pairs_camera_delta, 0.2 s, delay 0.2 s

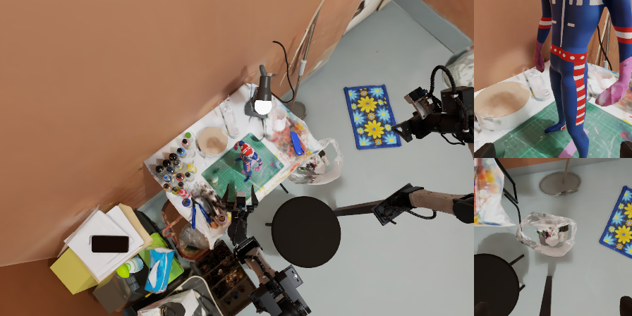R 571 -124 928, -26 -16 95, 85 -51 14, 94. L 12 111 1023, 4 -93 35, 100 5 1, 86. Camera 1185, 0 -24 -97

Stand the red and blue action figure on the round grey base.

R: position x=+0 y=+0 z=+0 | L: position x=-18 y=-21 z=-15 rotation rx=+5.1 ry=+5.5 rz=+18.7 grip=+1
